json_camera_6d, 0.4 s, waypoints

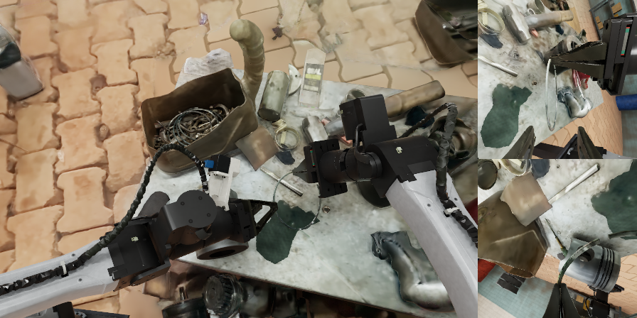R 120 26 636, -51 12 85, 17 98 -4, 3. L 47 89 583, 82 -20 54, 54 -7 -84, 43. Camera 776, 0 -45 -89
{"right": {"position": [0.120, 0.026, 0.636], "rotation": [0.845, -0.123, 0.520, 0.168, 0.985, -0.041], "gripper": 0.003}, "left": {"position": [0.047, 0.089, 0.583], "rotation": [-0.206, -0.977, -0.051, 0.540, -0.070, -0.839], "gripper": 0.043}}

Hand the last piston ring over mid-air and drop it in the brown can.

{"right": {"position": [0.120, 0.015, 0.626], "rotation": [0.840, -0.105, 0.533, 0.136, 0.991, -0.018], "gripper": 0.000}, "left": {"position": [0.046, 0.088, 0.583], "rotation": [-0.208, -0.977, -0.051, 0.538, -0.070, -0.840], "gripper": 0.044}}
